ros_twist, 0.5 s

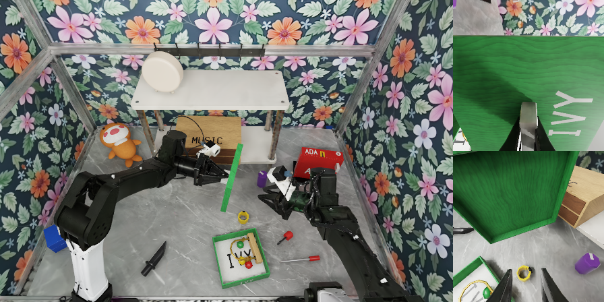R 280 -166 197, 46 79 -41, 84 -53 -7, 31. L 335 -43 208, -24 -96 -12, -7 -11 99, 14. Camera -130 -44 883, 64 -1 -76, 0 -100 1

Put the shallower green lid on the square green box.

right_twist: {linear: {x: 0.098, y: -0.209, z: -0.019}, angular: {x: -0.29, y: 0.42, z: -0.84}}
right_gripper: {position: 0.032}
left_twist: {linear: {x: -0.072, y: 0.001, z: -0.079}, angular: {x: 0.80, y: 0.02, z: 0.37}}
left_gripper: {position: 0.000}
